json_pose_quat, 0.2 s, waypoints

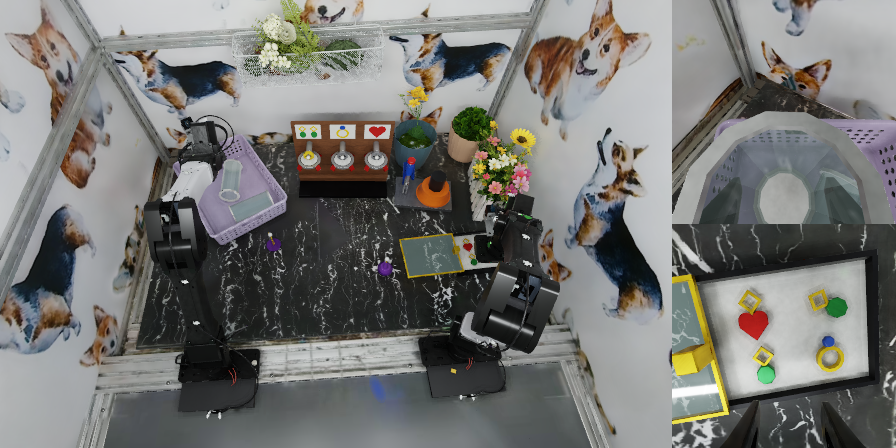R 224 -418 79, 23 -6 -97, -10 -99 4, 41. L 590 380 159, 71 42 -57, 51 -86 -1, 57. Camera -197 1 977, 52 -1 -85, -6 -100 -2
{"right": {"position": [0.224, -0.418, 0.079], "rotation": [0.027, 0.992, -0.045, 0.115], "gripper": 0.041}, "left": {"position": [0.590, 0.380, 0.159], "rotation": [0.125, -0.855, -0.231, -0.447], "gripper": 0.057}}

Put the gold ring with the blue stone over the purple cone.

{"right": {"position": [0.234, -0.459, 0.069], "rotation": [0.004, 0.994, 0.027, 0.101], "gripper": 0.043}, "left": {"position": [0.541, 0.327, 0.206], "rotation": [0.090, -0.861, -0.175, -0.468], "gripper": 0.044}}
